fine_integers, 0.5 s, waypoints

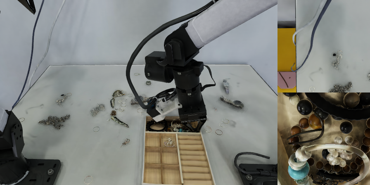R 149 -128 29, 0 -24 -97, 100 -3 1, 42. L 283 352 308, 48 -1 -88, -1 -100 1, 92. Camera -245 -1 426, 81 5 -59, 4 -100 -2
14888,-12846,2866,21196,20628,-2432,4246,28338,35211,30814,30381,-129,7685,9179

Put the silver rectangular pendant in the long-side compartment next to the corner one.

14717,-13073,2544,21182,20634,-2511,4316,28346,35209,30838,30375,-119,7700,9180
